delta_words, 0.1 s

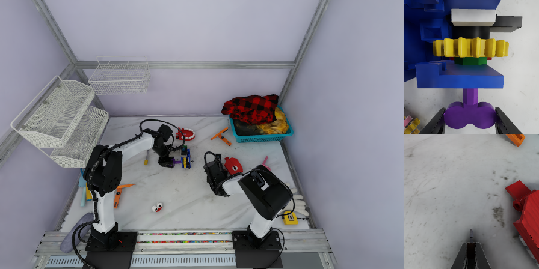R 80 869 432, 2 70 71, 100 0 -3, 9. L -158 829 465, 27 96 1, 7 -1 -100, 54. Camera 883, 0 79 62, 100 -1 0

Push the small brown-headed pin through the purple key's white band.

R left 1 up 24 near 2 tipnear 2 tipleft 1 close 9 L right 7 near 31 ccw 7 close 41
